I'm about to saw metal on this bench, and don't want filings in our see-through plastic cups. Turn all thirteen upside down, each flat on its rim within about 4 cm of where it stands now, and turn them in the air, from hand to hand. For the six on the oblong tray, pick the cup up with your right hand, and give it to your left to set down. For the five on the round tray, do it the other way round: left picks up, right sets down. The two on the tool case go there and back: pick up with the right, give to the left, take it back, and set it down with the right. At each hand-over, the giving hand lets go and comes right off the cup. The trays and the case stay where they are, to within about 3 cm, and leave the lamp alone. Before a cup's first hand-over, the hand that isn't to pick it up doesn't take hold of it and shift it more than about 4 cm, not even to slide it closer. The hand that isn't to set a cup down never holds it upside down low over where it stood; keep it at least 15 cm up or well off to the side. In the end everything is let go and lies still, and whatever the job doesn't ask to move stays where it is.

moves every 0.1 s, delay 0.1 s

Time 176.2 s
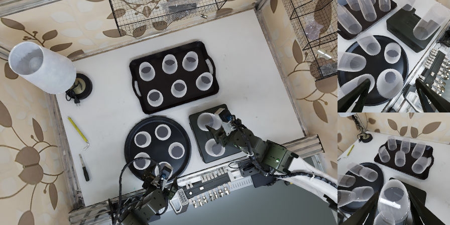C583 R542696267444562555574509566060 L497712215537575555586494450094

R506501498500500497490 L491505501500499507500
R505501498 L492505501500499506500
R503500499 L492504501500499506500
L494504501500499505500
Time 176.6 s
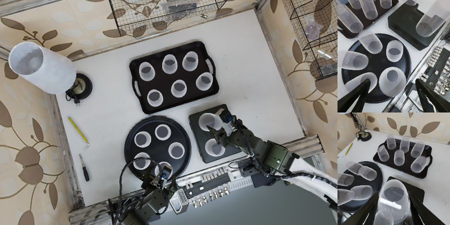C583 R544696266445563555575507566060 L495712215534576555586497450094

L496503501500500503500
L498502501
hold
hold
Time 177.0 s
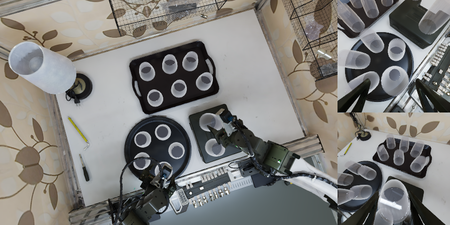C583 R544696266446563555575506566060 L495713215532577555586500449094

R498512501498500496490 L502511500
R497523502496500492490 L504522500
R496535502494500487490 L505534501
R496541502493500484490 L505541501
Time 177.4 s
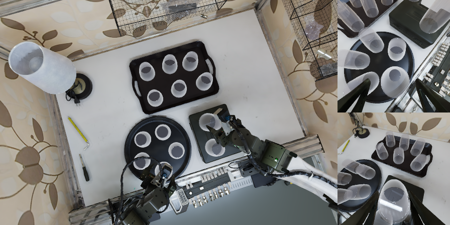C583 R543702267450568553575504566060 L494718215531578554586501449094

R497534502494500486490 L506534503
R498527502495500489490 L507525504501499497500
R500516501497500493490 L507514504502499496500
R500511501498500496490 L506509503502499496500
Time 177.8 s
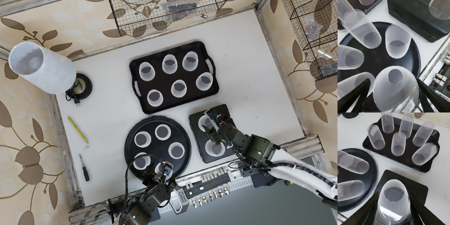C583 R542711267459577549575498566060 L495727215530579554586502449094

R501507500499501497514 L504506502501499497460
R501505500499501498513 L503506501501499498460
R502505500499501498512 L502506500500499498460
R502506500 L502506499500499499460
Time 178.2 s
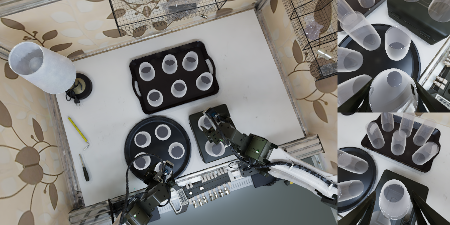C583 R542711268460577549575497566072 L496727216531577555586501449075

R502506499 L502506498499499499460
R502506499 L501506499499499499460
R503500498 L501499499500499498490
R504494497 L500492498500499498490
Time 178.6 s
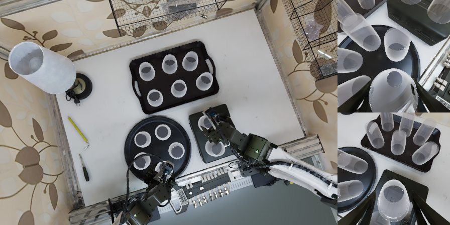C583 R542712268461578549575497566072 L496727216532576556586501450075

R505482495 L500481498502499496490
R507473493 L501470499504500494490
R508467491497502505500 L502455501507500491490
R509465489494503510500 L504446503509500489490
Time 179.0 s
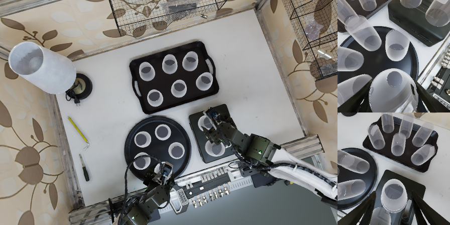C583 R542704267459577549575498566072 L496722216535573558587499450075

R505470486488505516522 L501443504506498485490
R500475483484506521522 L499443504502496481490
R494479481480507527512 L499445507498493474490
R489480479478508532500 L503447508496492468490
